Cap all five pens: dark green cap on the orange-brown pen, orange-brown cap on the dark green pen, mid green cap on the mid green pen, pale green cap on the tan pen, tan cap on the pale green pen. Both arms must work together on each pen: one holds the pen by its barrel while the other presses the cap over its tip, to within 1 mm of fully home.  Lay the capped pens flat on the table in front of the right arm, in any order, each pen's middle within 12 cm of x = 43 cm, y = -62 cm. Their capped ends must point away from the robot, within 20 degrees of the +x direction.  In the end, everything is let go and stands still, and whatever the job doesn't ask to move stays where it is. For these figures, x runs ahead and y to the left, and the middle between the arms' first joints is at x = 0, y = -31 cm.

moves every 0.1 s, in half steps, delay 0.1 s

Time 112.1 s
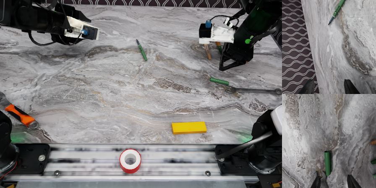C551 R563603367481597514534493594037 L460591394554556562480581445043

R512522462479502493500
R513520466481500493500
R512518467481500493500
R514516469483502495500
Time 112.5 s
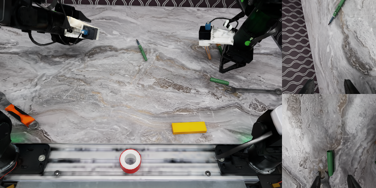C551 R563604366481597512534495594037 L460591394554556562480581445043

R514516469483502495500
R512516470484500493500
R511516469484500493500
R511516469484500493500
R511516469484500493500
R511516469484500493500
R511516469483500495500
R511514471484500493500
R509510479489500495500
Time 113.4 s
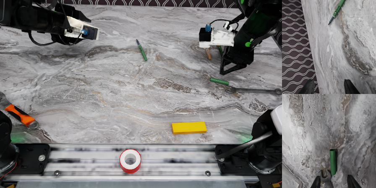C551 R563605364481598509534498594037 L460591394554556562480581445043

R510508484493500496500
R508506489493500496500
R508506489494500494500
R508506489496500496500
R507506490496500496500
R511516494496494496500
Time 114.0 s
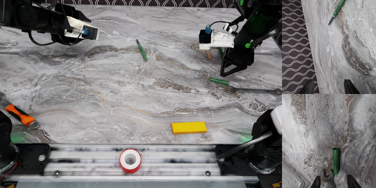C551 R563606363482598507534499594037 L460591394554556562480581445043

R517524500496490496500
R517548508496490496500
R513566515496494496500
R507568518
